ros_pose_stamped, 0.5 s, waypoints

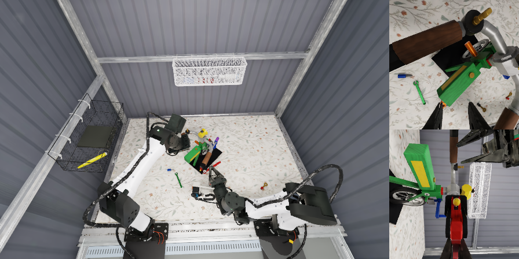R 214 -6 211, 96 26 5, -6 3 100, 7. L 322 118 233, 38 -28 -88, 8 -94 33, 32. Camera -118 74 898, 64 -1 -77, -3 -100 -1
right_pose: {position: {x: 0.2139, y: -0.0057, z: 0.2109}, orientation: {x: 0.408, y: 0.556, z: 0.564, w: 0.454}}
right_gripper: {position: 0.0075}
left_pose: {position: {x: 0.3221, y: 0.1177, z: 0.2326}, orientation: {x: 0.968, y: 0.071, z: 0.184, w: 0.158}}
left_gripper: {position: 0.0317}

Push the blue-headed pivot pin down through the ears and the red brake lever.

right_pose: {position: {x: 0.2139, y: -0.0058, z: 0.2110}, orientation: {x: 0.408, y: 0.556, z: 0.565, w: 0.454}}
right_gripper: {position: 0.0000}
left_pose: {position: {x: 0.2810, y: 0.2041, z: 0.1634}, orientation: {x: 0.914, y: 0.375, z: 0.085, w: 0.132}}
left_gripper: {position: 0.0319}
